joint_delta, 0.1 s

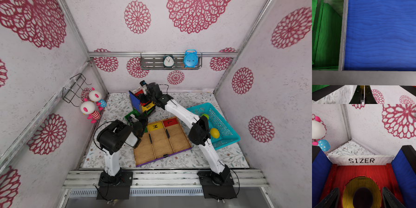R joints 42 140 136 -23 -2 1, 503 161 236, 65 62 -44, 69 -72 0, 69. L joints -29 113 29 84 -17 -91, 412 138 129, 98 -20 0, 0 0 100, 7. Camera -61 61 800, 64 0 -77, -1 -100 0

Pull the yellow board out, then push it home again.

R500487496502501498499 L492495490505492500497
